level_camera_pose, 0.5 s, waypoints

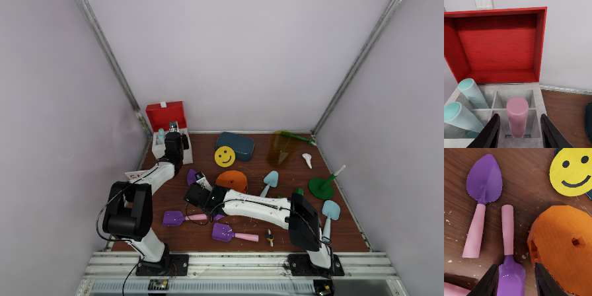R -56 692 309, -7 79 62, 88 -24 40, 37. L -232 589 574, -19 28 94, 98 2 19, 49. Camera 800, -1 77 64, 100 1 0
R486673327493579562588476540037 L442647393481528594598502519049

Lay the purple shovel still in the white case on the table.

R486673327493579562588476540038 L441652398481530593598503519049
